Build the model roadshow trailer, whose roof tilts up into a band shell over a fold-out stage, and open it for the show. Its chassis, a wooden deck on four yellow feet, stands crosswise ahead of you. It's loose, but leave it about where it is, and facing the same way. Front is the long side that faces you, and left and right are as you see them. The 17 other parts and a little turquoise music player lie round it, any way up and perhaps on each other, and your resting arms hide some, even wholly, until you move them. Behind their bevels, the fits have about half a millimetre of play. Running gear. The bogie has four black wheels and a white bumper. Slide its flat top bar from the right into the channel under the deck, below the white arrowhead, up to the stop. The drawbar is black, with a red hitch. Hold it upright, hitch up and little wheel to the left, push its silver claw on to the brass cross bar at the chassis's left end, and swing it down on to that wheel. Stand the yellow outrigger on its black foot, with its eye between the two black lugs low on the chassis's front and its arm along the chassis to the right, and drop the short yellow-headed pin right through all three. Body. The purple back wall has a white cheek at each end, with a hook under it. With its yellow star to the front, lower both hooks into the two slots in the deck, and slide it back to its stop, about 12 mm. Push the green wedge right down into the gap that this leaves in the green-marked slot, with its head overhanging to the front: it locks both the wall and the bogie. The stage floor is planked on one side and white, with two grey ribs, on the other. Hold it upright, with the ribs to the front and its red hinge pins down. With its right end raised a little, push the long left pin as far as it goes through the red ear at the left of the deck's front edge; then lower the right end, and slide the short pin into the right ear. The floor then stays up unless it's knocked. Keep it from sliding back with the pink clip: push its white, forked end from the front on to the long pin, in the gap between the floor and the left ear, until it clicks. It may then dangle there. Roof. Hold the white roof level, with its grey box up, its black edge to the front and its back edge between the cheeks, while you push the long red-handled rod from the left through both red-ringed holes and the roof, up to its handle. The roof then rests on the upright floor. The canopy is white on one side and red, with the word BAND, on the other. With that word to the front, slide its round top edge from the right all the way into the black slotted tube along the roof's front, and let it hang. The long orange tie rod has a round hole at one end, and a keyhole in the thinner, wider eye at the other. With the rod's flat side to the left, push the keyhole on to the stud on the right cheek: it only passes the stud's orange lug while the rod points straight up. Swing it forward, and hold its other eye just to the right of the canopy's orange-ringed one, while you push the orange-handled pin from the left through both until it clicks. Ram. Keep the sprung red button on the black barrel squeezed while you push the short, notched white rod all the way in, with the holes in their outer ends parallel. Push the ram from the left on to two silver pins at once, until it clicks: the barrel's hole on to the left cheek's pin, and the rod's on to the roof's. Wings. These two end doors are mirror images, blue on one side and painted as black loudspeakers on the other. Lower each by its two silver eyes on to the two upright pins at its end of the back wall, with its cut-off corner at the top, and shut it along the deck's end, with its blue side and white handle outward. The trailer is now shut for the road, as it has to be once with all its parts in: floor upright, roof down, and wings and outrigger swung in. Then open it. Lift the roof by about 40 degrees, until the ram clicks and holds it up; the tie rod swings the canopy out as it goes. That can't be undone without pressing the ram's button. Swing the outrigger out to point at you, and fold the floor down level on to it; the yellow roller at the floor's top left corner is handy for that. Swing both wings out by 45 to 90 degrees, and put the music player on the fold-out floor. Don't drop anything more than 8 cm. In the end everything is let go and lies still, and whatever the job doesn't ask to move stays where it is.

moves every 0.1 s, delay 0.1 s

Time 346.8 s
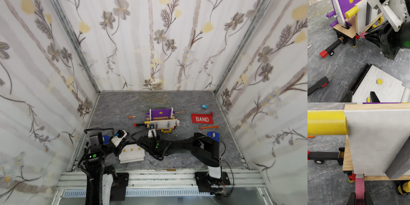C551 R496706349492551586600501509011 L460687324563553556566501425022

R499505507
R499505508
R499504508
R499503507
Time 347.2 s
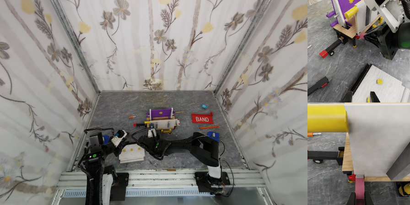C551 R496707350492551586600500509011 L460687324563553556566501425022

R499502505
R499501504
R499501502
R498501502
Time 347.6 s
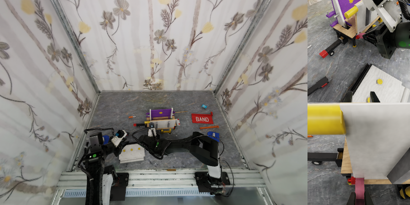C551 R496707351492551586600500509011 L460687324563553556566501425022

R498501502
R499501502
R499501502
R499501502
R499501502
R499501502
R499501502
R499501502
R499501502
R499501502
R500500500
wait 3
R500500500500500500525
R500500500500500500525
R500499497500500500519
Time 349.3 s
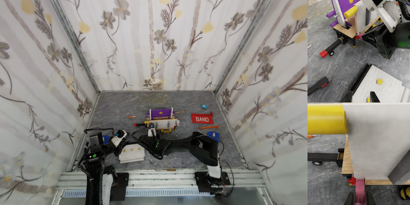C551 R495707351492551586600501509026 L460687324563553556566501425022

R500498493
R501495488
R502492485
R504491483
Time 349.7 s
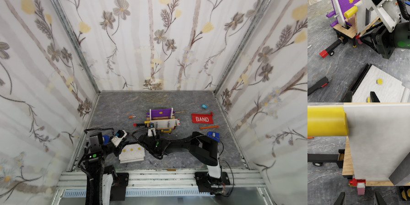C551 R495707351491551586600501509035 L460687324563553556566501425022

R505489484
R506486487
R507483488
R507481488
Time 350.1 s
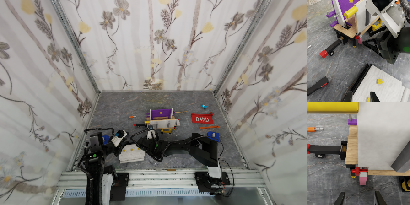C551 R495708347491552585599499511035 L460687324563553556566501425022

R506480487
R507481488
R507483491
R507484494
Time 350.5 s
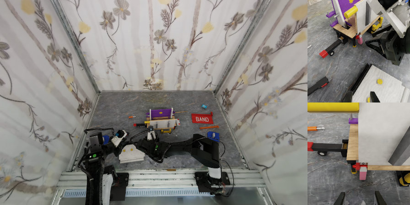C551 R495707345491552585599500511035 L460687324563553556566501425022

R507485496
R506485496
R506485496
R506485496
R506485496
R505485496
R505485496
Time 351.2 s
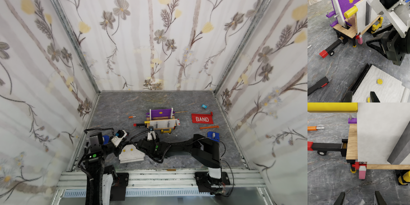C551 R495706345492552585599499510035 L460687324563553556566501425022

R505487496
R504490497
R504491497
R503492496
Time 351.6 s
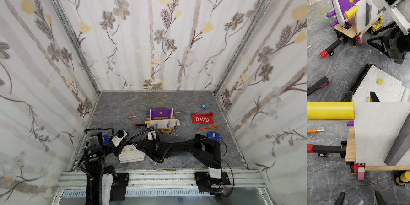C551 R496705345492552585600500510035 L460687324563553556566501425022

R503491497
R503491497
R503491497
R503491497
R503491497
R503492497
R502495498
R502499499
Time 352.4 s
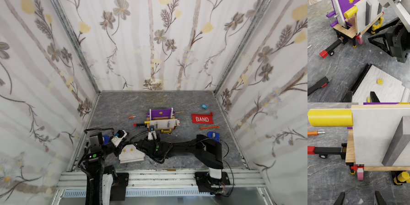C551 R496703344492551586600501509035 L460687324563553556566501425022

R501502500
R501502500
R501502500
R501502500
R507493490499498499500 L501501499494498506500
R513483480499497498500 L502503499489497511500
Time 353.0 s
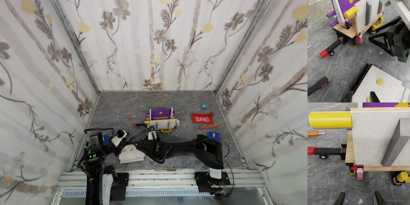C551 R496702344492551586600500509035 L461687324563554555566501424022

R530471481498492497500 L502505498480494520507
R544467487497489495500 L497506501474488527507
R556471500496485492500 L493510501469484533509
R554476510495481489500 L487514501468480536505
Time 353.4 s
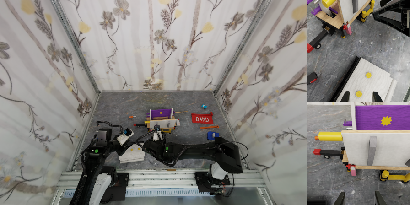C551 R505689339485550585599503516035 L467687321556573540561496421029

R551483516494477487500 L483516500469478538507
R545487518493473487500 L483515498470479539505
R541491520492469486500 L483510496475482535506
R538494520492465486500 L484506495479484531500
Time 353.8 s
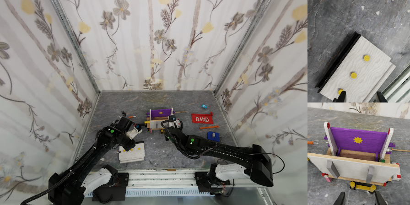C551 R529675349477553582596499528035 L468693321518598509572493431038

R534499522491461485500 L483501495488488521500
R529501522490458485500 L485498496494492514500
R522500526490454487500 L487497497498495508500
R516497530491450490500 L490497499499497506500
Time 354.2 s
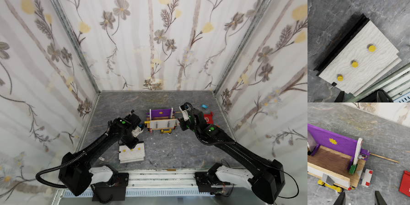C551 R548671362468563571587489548035 L466694319504600499578496438039

R509507533490447491500 L493496502501498505500
R504515533489445492500 L494496503501498504500
R494525532489445493500 L494496503501499504500
R489531531489446494500 L495496503501499504500
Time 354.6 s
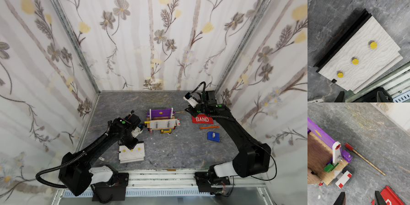C551 R557671378456573552565486575035 L465694319503600498579496439039

R481540527489449495500 L495496503501499504500
R477547525489453496500 L495497503501499504500
R475555518489458497500 L495497503501499504500
R475559515488463498500 L495497503501499504500
